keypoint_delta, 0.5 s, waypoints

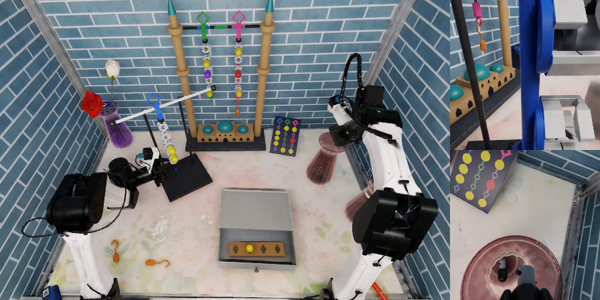R 361 592 562, 3 80 59, 94 -22 24, 21. L -211 703 542, 88 1 47, 47 2 -88, 20. Camera 847, -2 76 65, 100 3 0

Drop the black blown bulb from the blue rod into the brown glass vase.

R502510501503503493485509489 L500500500494499511504500491
